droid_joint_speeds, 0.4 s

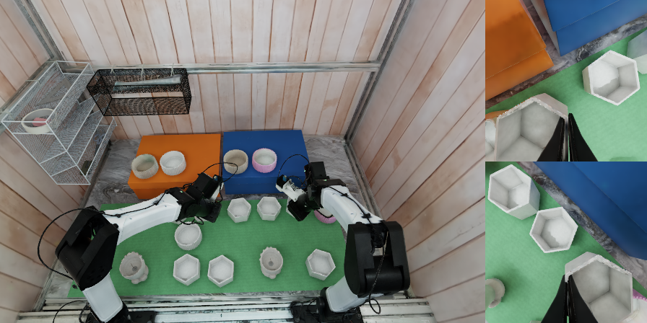R joints 3 89 57 -40 -18 -39, 324 -237 81, 28 33 -90, 70 -71 -4, 4. L joints -40 103 69 -28 -6 -11, 340 43 68, 42 -21 -88, -46 -89 0, 4. Camera -120 -64 885, 64 -1 -77, -3 -100 -1

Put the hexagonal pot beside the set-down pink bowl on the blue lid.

[0.00, 0.00, 0.01, -0.01, 0.00, 0.00, 1.00, 0.00, 0.00, 0.00, 0.00, 0.00, 0.00, 1.00]
